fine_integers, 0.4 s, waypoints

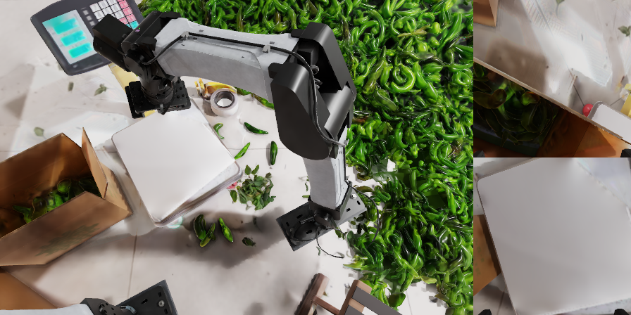R 375 -9 320, 26 14 -96, -14 -97 -18, 76. L 410 372 380, 46 1 -89, 56 -78 28, 87. Camera -1 -19 830, 34 -17 -93, -46 -89 -1
37456,-930,31956,-29441,2403,-3691,7557,41016,37171,38044,27499,9791,6685,8673

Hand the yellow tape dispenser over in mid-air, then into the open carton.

39913,-2782,32696,-29153,2268,-5114,7590,38740,34312,36277,27853,10124,5289,8760
